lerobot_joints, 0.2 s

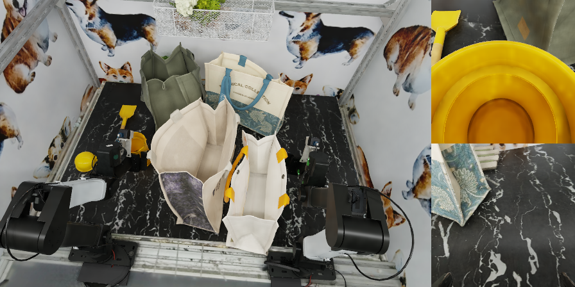R joints -5 84 19 37 -4 5, 365 -323 69, 88 0 -47, -6 -99 -11, 94. L joints -3 75 17 26 3 -1, 336 275 69, 84 -10 -53, -10 -99 3, 88. Camera -166 -35 884, 57 2 -82, 6 -100 2
{"right_j1.pos": -5.3, "right_j2.pos": 84.2, "right_j3.pos": 19.1, "right_j4.pos": 37.3, "right_j5.pos": -4.5, "right_j6.pos": 5.4, "right_grip.pos": 100, "left_j1.pos": -3.0, "left_j2.pos": 74.6, "left_j3.pos": 16.9, "left_j4.pos": 26.1, "left_j5.pos": 2.7, "left_j6.pos": -1.2, "left_grip.pos": 94}

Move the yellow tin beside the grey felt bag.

{"right_j1.pos": -5.3, "right_j2.pos": 84.2, "right_j3.pos": 19.1, "right_j4.pos": 37.3, "right_j5.pos": -4.5, "right_j6.pos": 5.4, "right_grip.pos": 100, "left_j1.pos": -3.0, "left_j2.pos": 75.2, "left_j3.pos": 15.8, "left_j4.pos": 28.7, "left_j5.pos": 0.4, "left_j6.pos": -0.4, "left_grip.pos": 100}
